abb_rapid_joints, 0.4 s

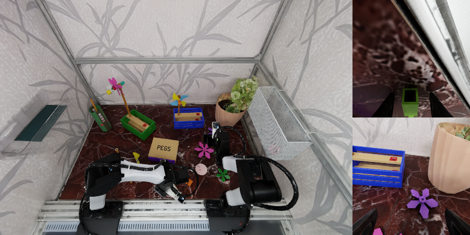R joints 5 83 22 39 3 -5, 383 -284 124, 93 2 -37, 6 -99 10, 92. L joints -75 111 68 -52 -7 51, 102 6 16, 9 12 -99, -81 59 0, 45. Camera -134 -61 878, 65 0 -76, -1 -100 0
T_ROB_R: MoveAbsJ [4.8,82.7,21.9,39.2,2.9,-4.9], vmax, fine, tool0;
T_ROB_R: g_MoveTo 91.6;
T_ROB_L: MoveAbsJ [-74.8,111.2,68.5,-52.3,-7.4,50.8], vmax, fine, tool0;
T_ROB_L: g_MoveTo 45.1;

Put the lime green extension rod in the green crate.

T_ROB_R: MoveAbsJ [9.9,87.1,27.9,35.8,3.2,-3.6], vmax, fine, tool0;
T_ROB_R: g_MoveTo 82.1;
T_ROB_L: MoveAbsJ [-74.8,111.2,68.5,-52.2,-7.4,50.8], vmax, fine, tool0;
T_ROB_L: g_MoveTo 0.0;
